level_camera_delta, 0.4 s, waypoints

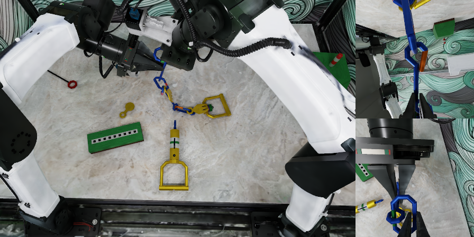R -24 401 358, -37 83 42, 30 -33 90, 6. L -54 454 353, 92 35 -20, 27 -18 95, 6. Camera 698, -2 91 42, 100 2 0

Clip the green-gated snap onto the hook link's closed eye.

R499496500501500501494 L511499496501501501494
